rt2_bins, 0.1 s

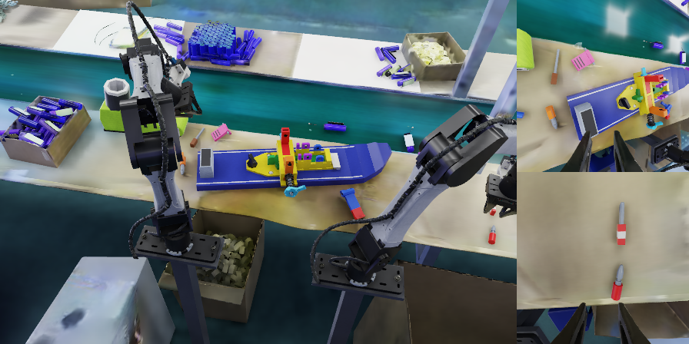R 192 -527 77, 5 5 -100, -15 -99 -6, 34. L 284 243 190, 40 -42 -82, 0 -89 46, 25. Camera -579 -89 970, 66 12 -74, 19 -98 0

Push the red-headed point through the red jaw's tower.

0 128 127 124 128 128 127 159 128 128 128 128 128 128 187
